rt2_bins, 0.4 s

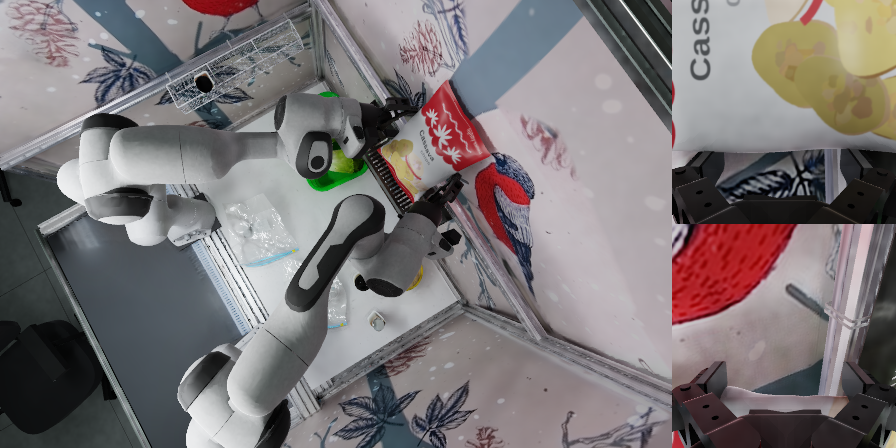R 743 -109 491, 84 35 -41, -44 0 -90, 85. L 746 72 488, 84 -35 -42, -44 0 -90, 85. Camera 430 -113 1177, 4 8 -100, 86 -51 0

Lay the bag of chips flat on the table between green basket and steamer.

0 94 126 142 128 146 128 0 95 126 141 127 147 127 0
